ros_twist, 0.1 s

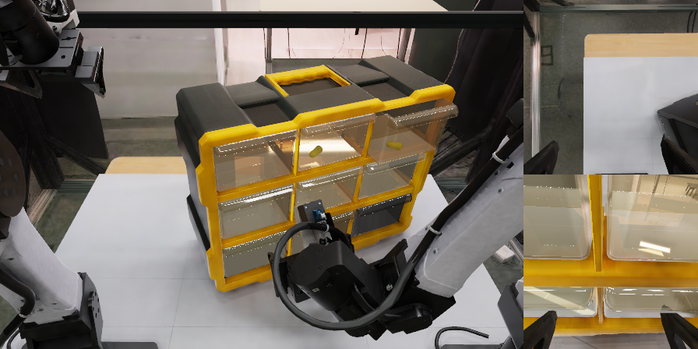R 170 -5 64, 88 33 -35, 37 -93 5, 92. L 272 351 304, 47 -1 -88, 0 -100 1, 92. Camera -259 55 553, 79 0 -61, 1 -100 0

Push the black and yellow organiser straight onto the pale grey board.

right_twist: {linear: {x: 0.019, y: 0.010, z: 0.017}, angular: {x: 0.03, y: -0.02, z: -0.10}}
right_gripper: {position: 0.092}
left_twist: {linear: {x: 0.000, y: 0.000, z: 0.000}, angular: {x: 0.00, y: 0.00, z: 0.00}}
left_gripper: {position: 0.092}
